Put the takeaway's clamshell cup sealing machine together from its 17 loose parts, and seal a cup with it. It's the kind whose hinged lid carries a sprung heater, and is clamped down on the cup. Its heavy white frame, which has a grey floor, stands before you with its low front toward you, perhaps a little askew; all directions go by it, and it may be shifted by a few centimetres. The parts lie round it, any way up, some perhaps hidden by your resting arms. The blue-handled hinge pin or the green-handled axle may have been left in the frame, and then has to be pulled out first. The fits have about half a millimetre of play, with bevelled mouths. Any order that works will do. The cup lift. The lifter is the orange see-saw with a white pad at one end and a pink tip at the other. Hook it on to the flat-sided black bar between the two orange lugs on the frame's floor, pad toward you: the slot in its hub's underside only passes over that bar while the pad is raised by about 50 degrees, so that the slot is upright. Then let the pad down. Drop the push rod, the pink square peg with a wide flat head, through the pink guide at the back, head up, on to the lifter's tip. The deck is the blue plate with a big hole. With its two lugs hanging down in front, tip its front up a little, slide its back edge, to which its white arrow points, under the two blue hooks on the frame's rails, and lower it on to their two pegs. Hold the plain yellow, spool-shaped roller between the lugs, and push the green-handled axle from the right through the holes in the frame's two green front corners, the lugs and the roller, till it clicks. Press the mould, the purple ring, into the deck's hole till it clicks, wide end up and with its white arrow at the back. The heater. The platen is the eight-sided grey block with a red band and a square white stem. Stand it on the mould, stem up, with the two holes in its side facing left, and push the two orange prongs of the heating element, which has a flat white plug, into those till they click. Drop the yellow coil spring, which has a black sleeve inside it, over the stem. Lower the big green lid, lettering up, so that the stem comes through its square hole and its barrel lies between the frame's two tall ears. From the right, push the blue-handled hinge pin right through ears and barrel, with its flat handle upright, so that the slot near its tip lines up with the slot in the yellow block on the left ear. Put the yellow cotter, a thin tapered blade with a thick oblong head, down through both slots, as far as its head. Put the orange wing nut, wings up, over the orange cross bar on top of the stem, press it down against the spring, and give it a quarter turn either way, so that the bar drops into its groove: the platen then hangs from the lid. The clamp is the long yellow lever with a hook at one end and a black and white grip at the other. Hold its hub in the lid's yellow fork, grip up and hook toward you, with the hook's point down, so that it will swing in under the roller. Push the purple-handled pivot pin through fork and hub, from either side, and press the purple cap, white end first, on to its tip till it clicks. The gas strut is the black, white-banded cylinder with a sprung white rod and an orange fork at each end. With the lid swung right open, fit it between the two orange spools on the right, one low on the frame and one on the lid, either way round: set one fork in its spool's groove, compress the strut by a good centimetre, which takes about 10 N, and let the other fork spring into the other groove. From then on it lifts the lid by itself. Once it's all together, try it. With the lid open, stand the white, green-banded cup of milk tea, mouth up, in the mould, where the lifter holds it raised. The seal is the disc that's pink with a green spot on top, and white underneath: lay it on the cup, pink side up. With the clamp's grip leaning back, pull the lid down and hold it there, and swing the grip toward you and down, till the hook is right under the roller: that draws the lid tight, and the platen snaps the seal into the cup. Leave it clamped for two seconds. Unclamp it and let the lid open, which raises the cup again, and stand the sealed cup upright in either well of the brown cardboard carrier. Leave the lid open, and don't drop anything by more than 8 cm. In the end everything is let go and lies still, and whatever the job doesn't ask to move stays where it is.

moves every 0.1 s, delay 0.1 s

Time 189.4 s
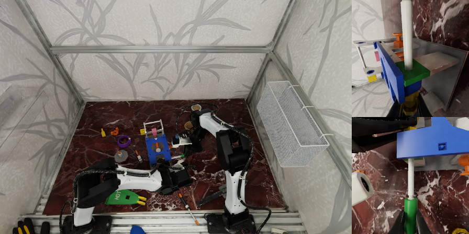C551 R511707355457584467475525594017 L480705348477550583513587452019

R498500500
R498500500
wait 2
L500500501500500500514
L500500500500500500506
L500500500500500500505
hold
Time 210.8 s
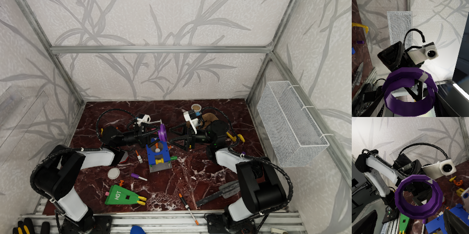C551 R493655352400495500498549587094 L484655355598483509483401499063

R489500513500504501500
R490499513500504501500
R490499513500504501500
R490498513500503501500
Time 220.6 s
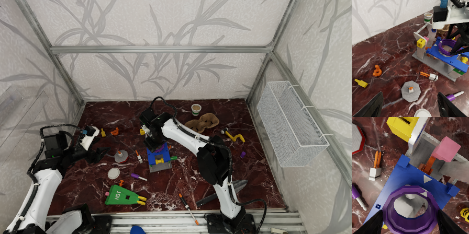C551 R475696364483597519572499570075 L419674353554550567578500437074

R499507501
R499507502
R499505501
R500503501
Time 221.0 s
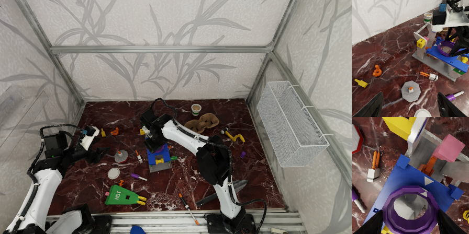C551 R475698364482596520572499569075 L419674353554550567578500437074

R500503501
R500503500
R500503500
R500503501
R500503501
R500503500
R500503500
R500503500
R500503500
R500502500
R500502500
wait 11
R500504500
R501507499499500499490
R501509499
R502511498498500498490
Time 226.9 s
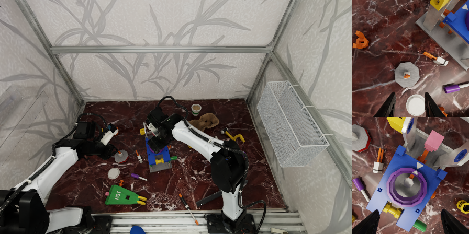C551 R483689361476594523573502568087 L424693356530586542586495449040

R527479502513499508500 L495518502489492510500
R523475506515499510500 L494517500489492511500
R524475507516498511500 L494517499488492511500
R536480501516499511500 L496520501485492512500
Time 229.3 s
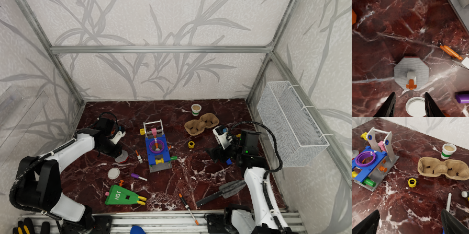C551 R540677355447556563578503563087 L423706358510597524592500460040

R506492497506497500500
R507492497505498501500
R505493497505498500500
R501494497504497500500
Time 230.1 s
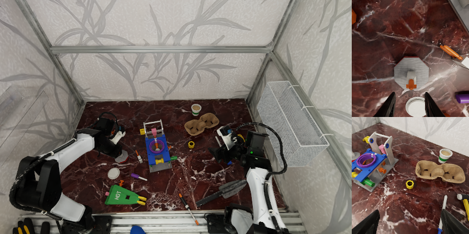C551 R544675355444551565577501564087 L423706358510597523592500460040

R500497498
R500498498
hold
hold
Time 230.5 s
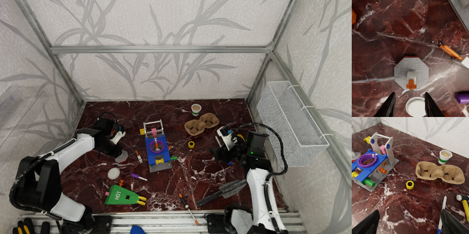C551 R543675355444551566576500565087 L423706358510597523592500460040

hold
hold
hold
L501508502
L503515504
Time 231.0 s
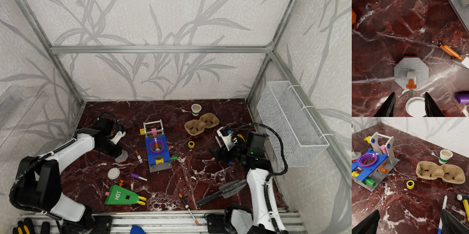C551 R543675354444551565576500565087 L423706358510597524592500460040

L503520505
L504517505
L503514506
L503511507
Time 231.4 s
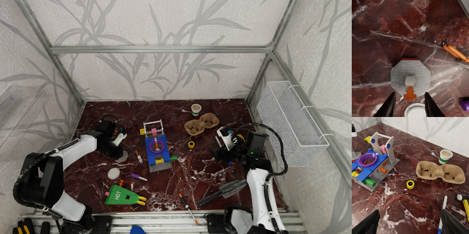C551 R543675354444551565576500565087 L424711358510597523592500460040

L503511506
L502511504
L502511503
L502511503
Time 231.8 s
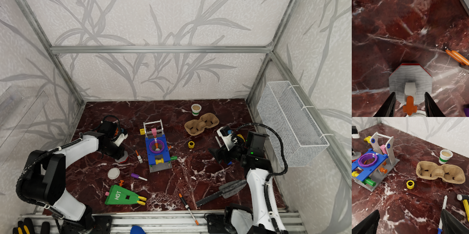C551 R543675354444551565576500565087 L425714360510597524591500460040

L502512503
L502509503
L502506502
L501503502
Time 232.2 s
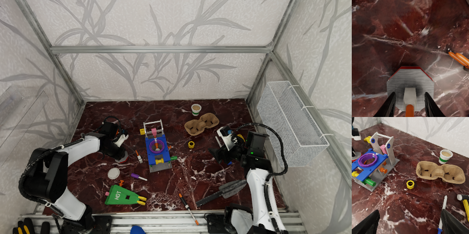C551 R543675354444551565576500565087 L425716360510597524591500460040

L501503501
L501503500
L501503500
L500503500
L500502500
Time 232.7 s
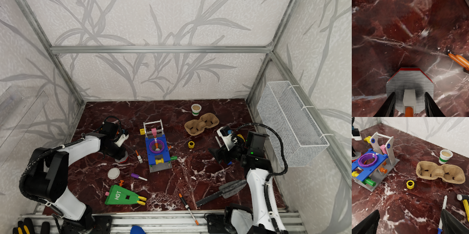C551 R543675354444551565576500565087 L425717361510597524592500460040

hold
hold
hold
L500500500500501499461
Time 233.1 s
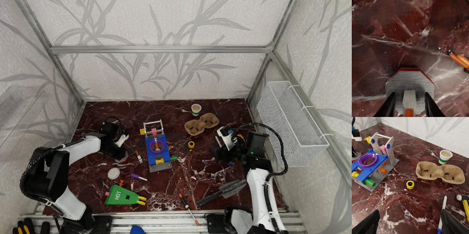C551 R543674354444551565576500565087 L425717361510597524592500460040

L500500500500501499461
L500500500500501500484
L500500500500501500487
L500500500500501500487
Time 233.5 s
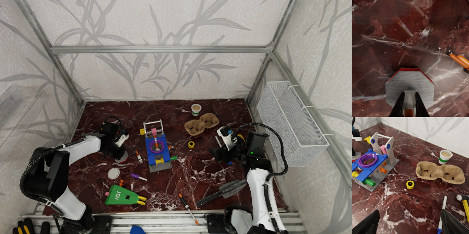C551 R543674354444551565576500565087 L425717361510597524592500460015

L499500500500500500487
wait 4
L500490500
L500481500
L501469499500506500490
L502458500501511500490
L509450501503518499490
L515450499502523498490
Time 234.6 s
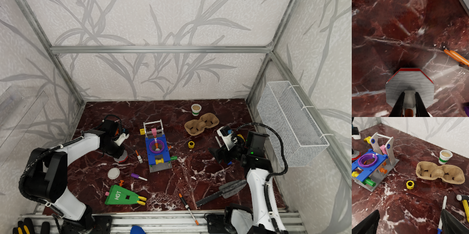C551 R543674354444551565576500565087 L425712361510597521589501454015

L526453496501526498490
L535455494500527498490
L543459493499526498490
L544464493499523498490
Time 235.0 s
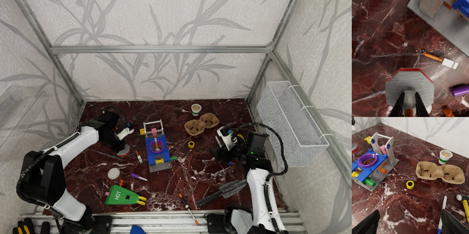C551 R543674354444551565576500565087 L432699362516596521576502435015

L541472493497520499490
L540478493496518500490
L541479495497516500490
L542478496497516499490
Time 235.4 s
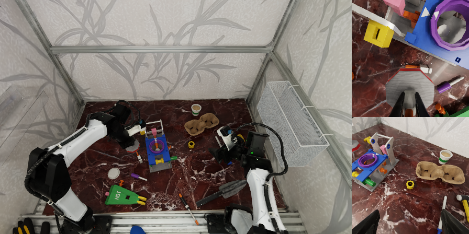C551 R543674354444551565576500565087 L446691363520596518560502420015

L529482496498511498490
L529484496498511498490
L533486496497512499490
L541484499498513499490
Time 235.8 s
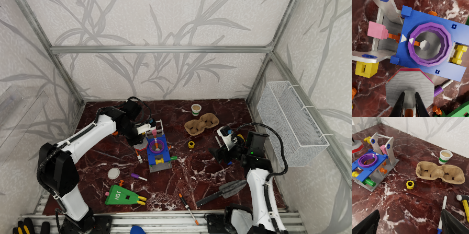C551 R543674354444551565576500565087 L457687364522597514548502412015

L534487497498511498490
L527492494498511499490
L522495495498510499490
L523496498498510499490
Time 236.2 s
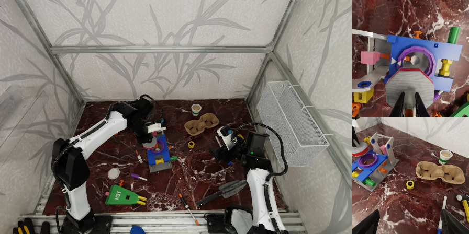C551 R543674354444551565576500565087 L467686364523597511538502407015

L523497498498510498490
L520496496498509498490
L513494496499506498490
L509495496499504498490
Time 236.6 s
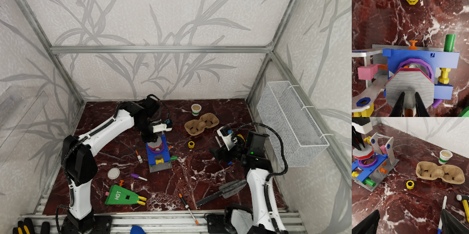C551 R543674354444551565576500565087 L473687366523597508529501404015

L506498496499503498490
L505501496499503498490
L505503496499503498490
L506506496499502498490
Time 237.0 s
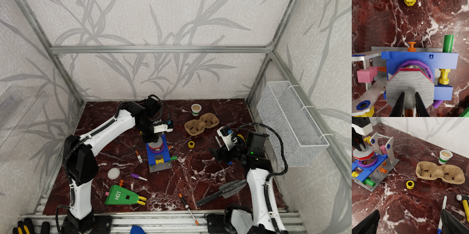C551 R543674354444551565576500565087 L474688366523597508526502404015

L506506496498502497490
L506502497499502497490
L506499497499501497490
L505499497
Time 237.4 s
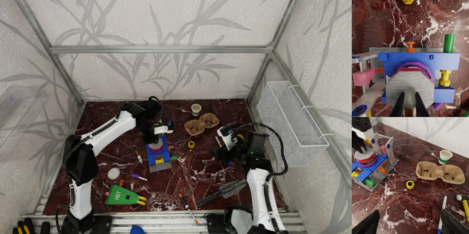C551 R543674354444551565576500565087 L474689365523597508525502403015

L504499497
L504499496
L504498497
L503498498
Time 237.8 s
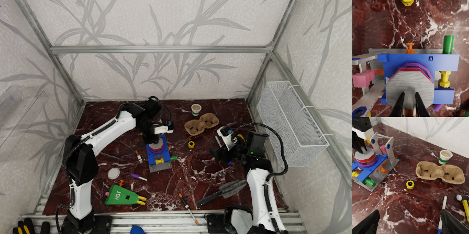C551 R543674354444551565576500565087 L475690365525597507525501403015

L502499498
hold
hold
hold
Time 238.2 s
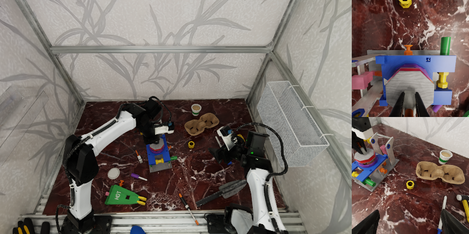C551 R543674354444551565576500565087 L475689365526596506524500403015

hold
L499502500500500502490
L499505500500500503490
L499506500500500503490
L498505501500500503490
L497505502500500503490
L496505502500500503490
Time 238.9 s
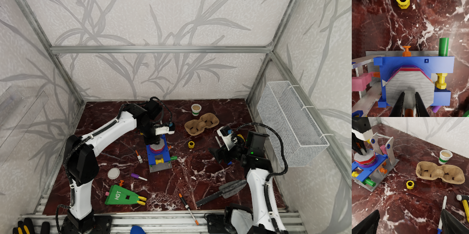C551 R543674354444551565576500565087 L476690364526596506524500403015

L496504502501500503490
L496504502501500503490
L497503502
L497503501
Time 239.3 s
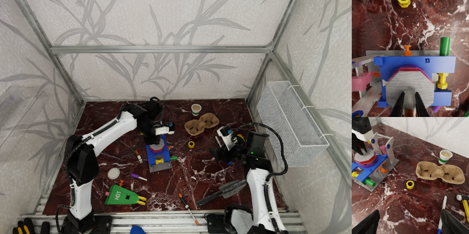C551 R543674354444551565576500565087 L476690364525597506524500403015

L498502501
hold
hold
hold
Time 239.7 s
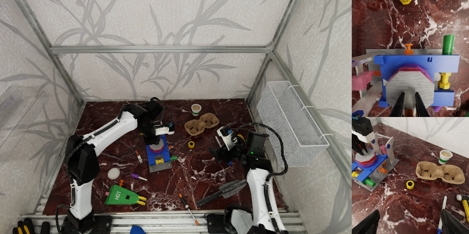C551 R543674354444551565576500565087 L475691365523597507524501403015

hold
R495509505495505497470 L500501499
R490517510489510494470 L500502499
R484527517486513492485 L500502499
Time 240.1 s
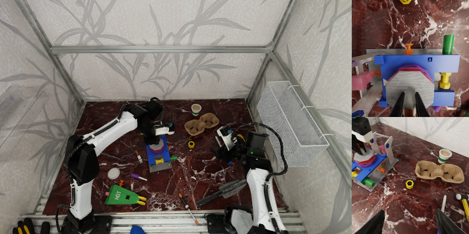C551 R542675355445553565577500564065 L475691365523597507524501403015

R485533522486516492500 L500502499
R490534526488519492500 L500502499
R491534528490520492500 L500502500
R491532529492519492500
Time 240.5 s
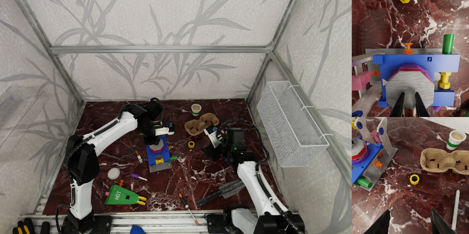C551 R534686359454567558581504559057 L475691364522597506524501403015

R489531530493518493500
R495519525496515495500
R493517526497515495500 L501499501500500499518
R490518526497515494500 L501499500500500500518
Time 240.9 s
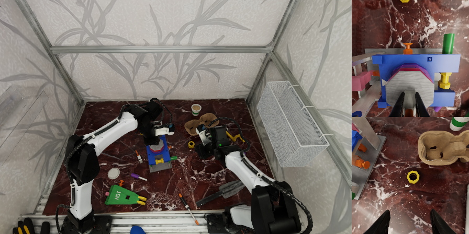C551 R529697363465577554587505550057 L475692364523597506524501403015

R483526528494515493500 L501499500500500500515
R490521520496512495500
R494522520495514494500
R495523521493516493500
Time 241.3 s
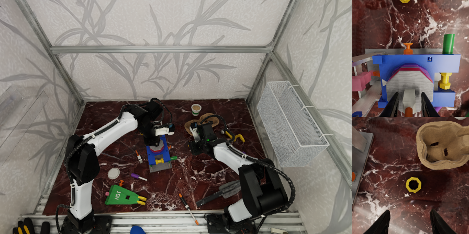C551 R524705370476583551592502539057 L475692365523597506524501403031

R493520519494513494500
R499516507495509495500 L498490499
R506509497497506496500 L496480499
R506504496498504497500 L493472498
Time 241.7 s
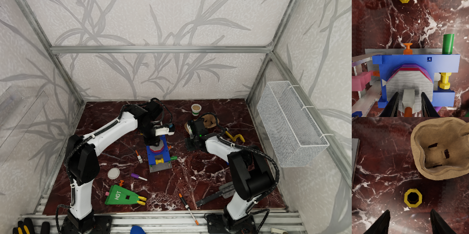C551 R521710376483586549595501531057 L475691364523597506523501403031

R504504497498503497500 L491468498
R504504497498503497500 L488468495499499499500
R504504497499502497500 L487467494500498498500
R502503497 L473473493502494494500
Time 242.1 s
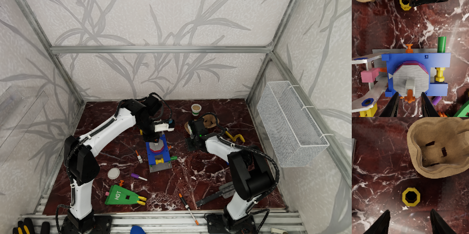C551 R522710376485586549596501529057 L475684365523597508523502403031

R501503497 L461474492505490489500
R500503497 L459475492507489487500
R501503498 L462475497510489485500
R501503499 L468480500511490484500
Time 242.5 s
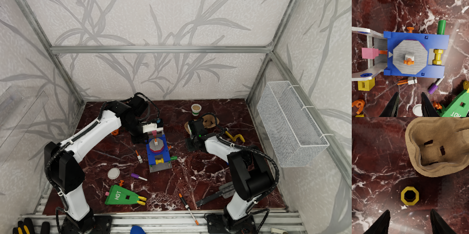C551 R522710375487586549596499528057 L463679361527596511531502405031

R500503499 L464488499510490484500
R500503499 L475488502509493487500
R500502499 L475486502510494486500
R500502499 L474486501511494485500
